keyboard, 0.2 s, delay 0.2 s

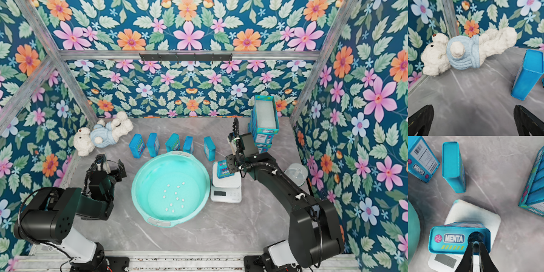R 124 757 477, -18 81 55, 95 0 31, 8. L -415 800 487, -29 24 93, 96 6 28, 94. Camera 905, 0 78 63, 100 0 0

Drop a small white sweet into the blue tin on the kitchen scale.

R> d1 x6
